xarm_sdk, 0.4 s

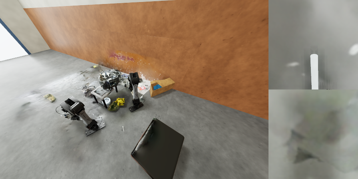R 305 -365 13, -2 0 -100, 68 -73 -1, 20. L 205 396 21, -1 0 -100, 90 -44 -1, 27. Camera -491 77 903, 61 -38 -69, -52 -85 0
right.set_servo_cartesian([304.9, -364.6, 13.2, -179.5, 0.7, 42.7])
right.set_gripper_position(188)
left.set_servo_cartesian([204.9, 396.2, 21.2, -179.4, 0.1, 64.1])
left.set_gripper_position(251)

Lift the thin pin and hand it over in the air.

right.set_servo_cartesian([302.9, -363.3, 10.2, -178.6, 0.9, 42.5])
right.set_gripper_position(0)
left.set_servo_cartesian([204.1, 394.1, 21.0, -179.3, 0.7, 63.6])
left.set_gripper_position(257)
